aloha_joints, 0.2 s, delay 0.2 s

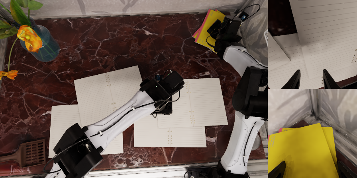R joints -10 147 106 3 21 24, 631 -472 20, 68 -47 -56, -64 -75 -15, 95. L joints -53 136 116 -61 11 -48, 266 -117 49, -6 -25 -97, -11 -96 25, 41. Camera 154 8 758, 27 -3 -96, -6 -100 2
[-0.933, 2.368, 2.024, -1.058, 0.185, -0.834, 0.43, -0.170, 2.560, 1.858, 0.054, 0.360, 0.426, 0.99]

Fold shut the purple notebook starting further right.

[-0.933, 2.368, 2.024, -1.058, 0.185, -0.834, 0.43, -0.186, 2.388, 1.709, 0.022, 0.293, 0.433, 0.99]
